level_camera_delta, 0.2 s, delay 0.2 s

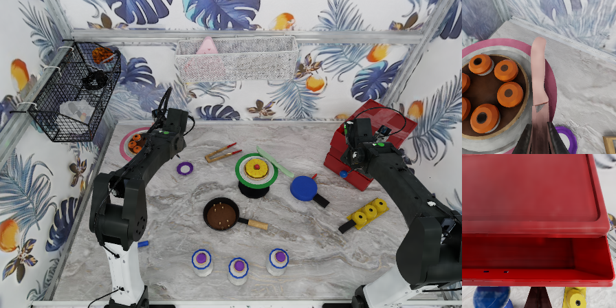R 423 690 521, 49 73 48, 70 -1 -71, 0. L -228 729 632, -37 69 62, 87 3 50, 18. Camera 874, 0 78 62, 100 -1 0

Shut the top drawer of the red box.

R518491524504501498500 L500500500500500500482
